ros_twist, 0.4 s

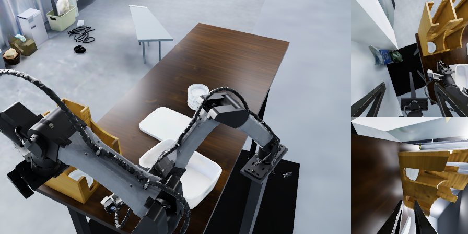R 321 139 61, 89 16 -43, 42 7 90, 24. L 277 354 328, 49 0 -87, 1 -100 1, 93. Camera -280 537 939, 49 -58 -65, -77 -64 0

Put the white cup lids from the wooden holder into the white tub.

right_twist: {linear: {x: 0.014, y: 0.024, z: -0.023}, angular: {x: -0.06, y: -0.06, z: 0.08}}
right_gripper: {position: 0.024}
left_twist: {linear: {x: 0.000, y: 0.000, z: 0.000}, angular: {x: 0.00, y: 0.00, z: 0.00}}
left_gripper: {position: 0.093}
